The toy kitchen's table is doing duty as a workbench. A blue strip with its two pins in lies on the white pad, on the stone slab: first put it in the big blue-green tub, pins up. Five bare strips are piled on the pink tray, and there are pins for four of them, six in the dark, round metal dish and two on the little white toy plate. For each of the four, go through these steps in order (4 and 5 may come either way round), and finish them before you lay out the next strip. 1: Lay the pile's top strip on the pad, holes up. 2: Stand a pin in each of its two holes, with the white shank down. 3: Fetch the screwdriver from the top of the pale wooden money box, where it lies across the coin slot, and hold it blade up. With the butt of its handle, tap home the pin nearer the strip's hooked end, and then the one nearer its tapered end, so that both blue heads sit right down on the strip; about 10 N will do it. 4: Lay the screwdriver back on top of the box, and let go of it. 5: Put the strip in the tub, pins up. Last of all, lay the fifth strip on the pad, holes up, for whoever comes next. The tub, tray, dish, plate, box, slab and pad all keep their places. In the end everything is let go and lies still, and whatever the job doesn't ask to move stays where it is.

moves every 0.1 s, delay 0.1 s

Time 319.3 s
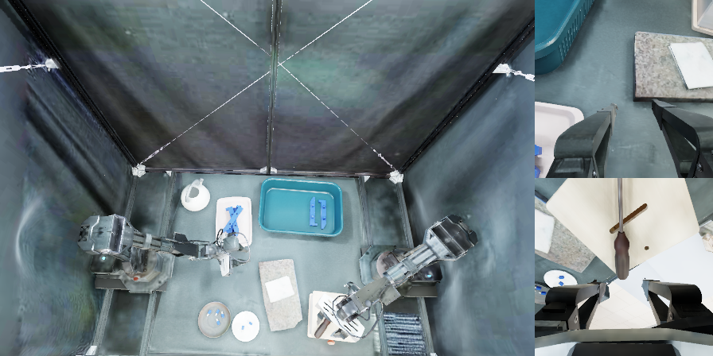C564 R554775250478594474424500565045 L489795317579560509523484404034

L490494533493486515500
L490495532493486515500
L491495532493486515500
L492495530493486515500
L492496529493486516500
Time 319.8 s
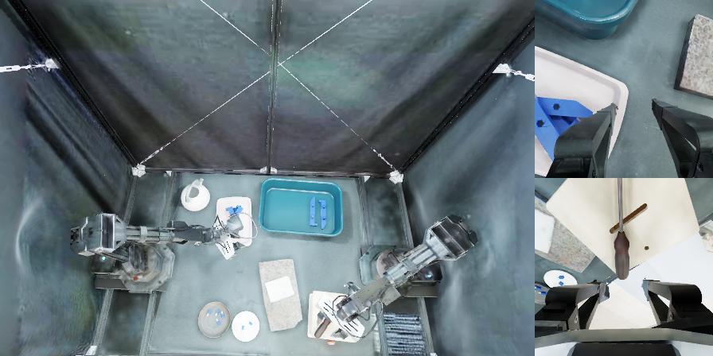C564 R554775250478594474424500565045 L483796330558580516548482414034

L492498529492487516500
L492501528492487517500
L492501527492486517500
L493502525492487517500
L493502526492488517500
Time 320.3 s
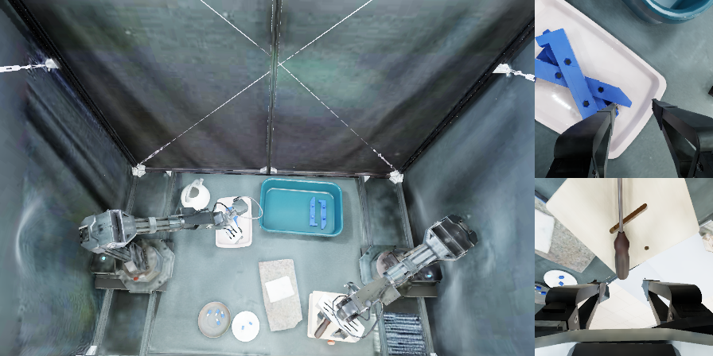C564 R554775250478594474424500565045 L477798341532594513569487428034

L497499518495492510500
L498498516495493509500
L498499515495493509500
L497500515495492510500
L499498511497494506500
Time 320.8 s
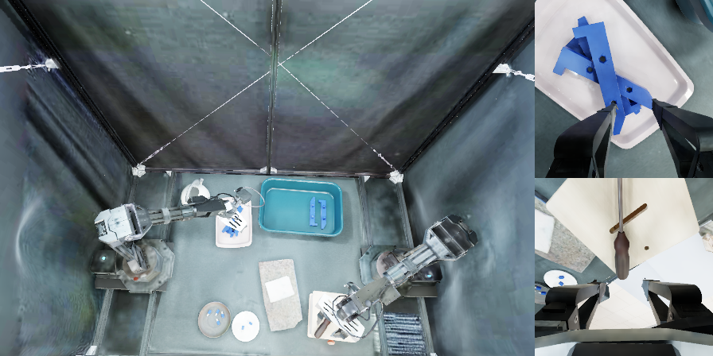C564 R554775250478594474424500565045 L473800347513599507579494438034

L501497510498496505500
L501497510498496504500
L500498511498496505500
L500498511498495505500
L500497510498495505500
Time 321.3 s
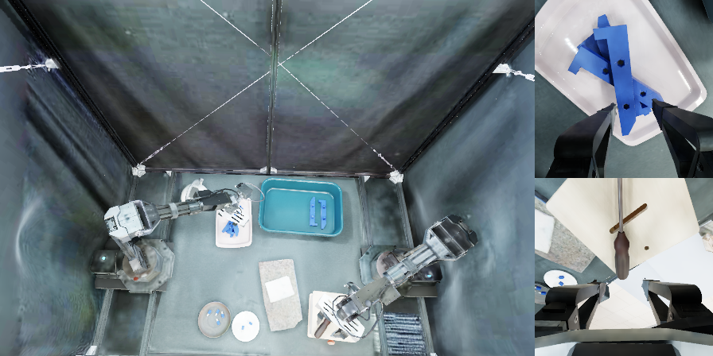C564 R554775250478594474424500565045 L472800350504600502583498444034

L500496510498496504500
L501496508499498502500
L503496506
L504495504
L504495503
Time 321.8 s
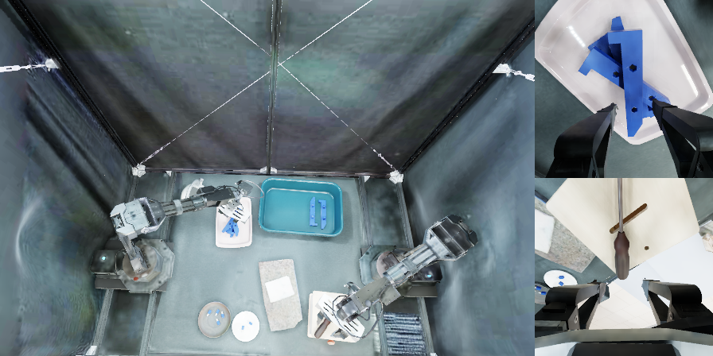C564 R554775250478594474424500565045 L471801352499600500584501446034

L504495503
L504495503
L502496502
L501498501
L501498501
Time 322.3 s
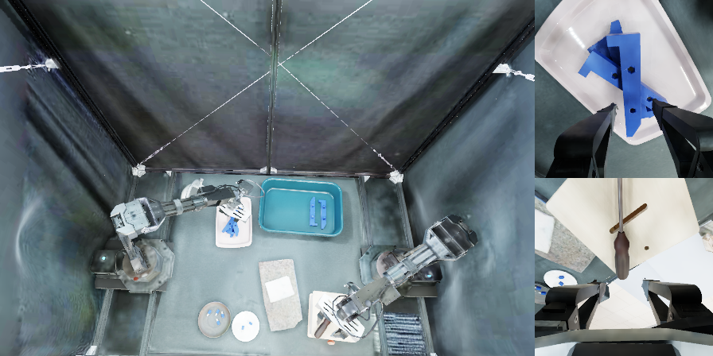C564 R554775250478594474424500565045 L472800353500600500584500447034

hold
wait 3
L500504501
L499508501500499501500
L499510501
L498512500
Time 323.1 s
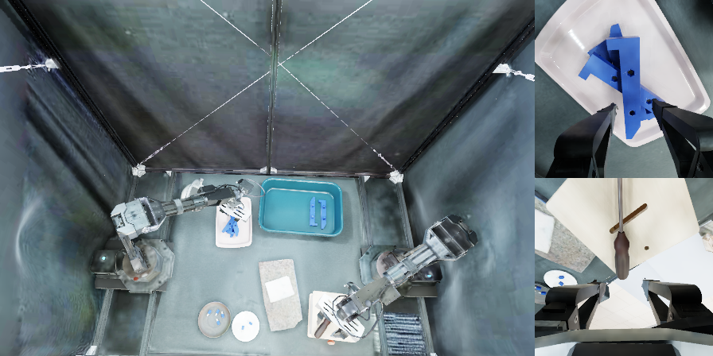C564 R554775250478594474424500565045 L472801353500600501585500447034

L498512500
L497512499
L496513498
L495511498
L495508498
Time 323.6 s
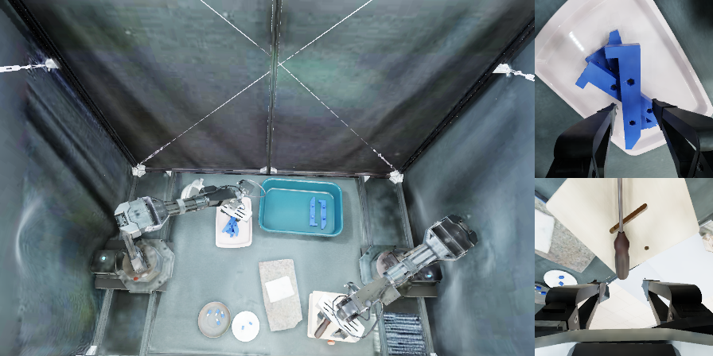C564 R554775250478594474424500565045 L473804354501600501585500447034

L495506498
L495505498
L495505498
L495505498
L497504498
L498503499
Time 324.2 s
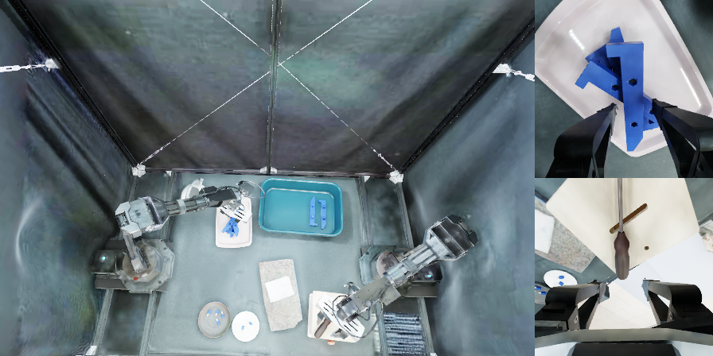C564 R554775250478594474424500565045 L472805353500600501585500447034

L499502499
hold
hold
hold
L500500499500500500466
L500500499500500500466
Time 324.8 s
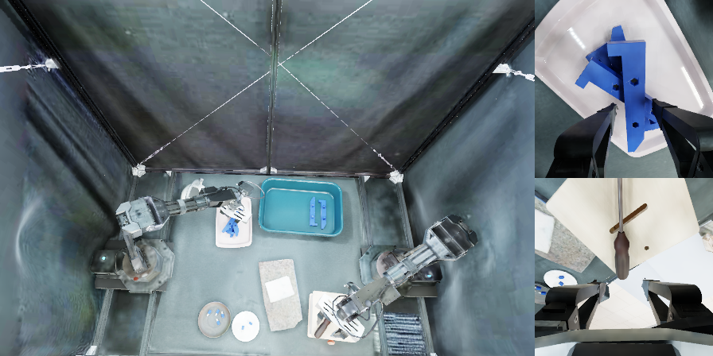C564 R554775250478594474424500565046 L472805353500600501585501447020

L500500500500500500481
L500500500500500500482
L500500500500500500482
L500500500500500500482
L500493499
L500486500
L501480500
L503474502
L510476489502499497490
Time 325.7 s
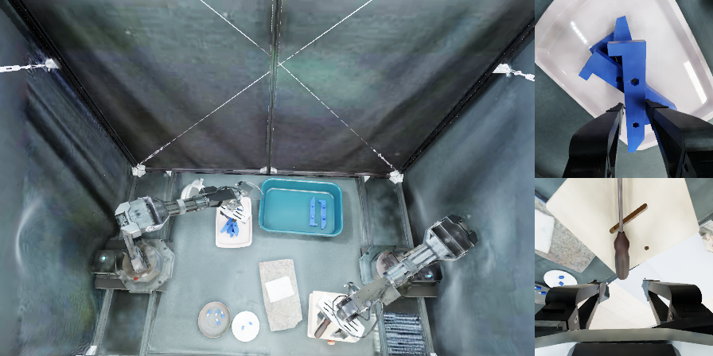C564 R554775250478594474424500565046 L470803352497600499585502447019

L516481474502499496490
L520485463501500497490
L514489469501502498490
L513491470
L515491468501500498490
